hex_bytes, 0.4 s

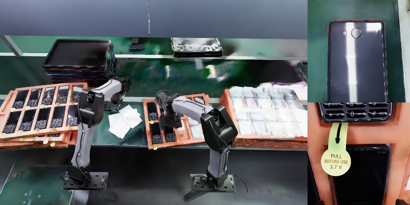R 90 850 420, 2 100 -1, 99 -2 13, 72. L -269 887 586, -49 87 5, 7 -2 100, 56. Camera 903, 0 82 57, 100 0 0

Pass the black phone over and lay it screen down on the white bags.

7F88048077FA7F680233D8037FC8007EC7FA7FF953
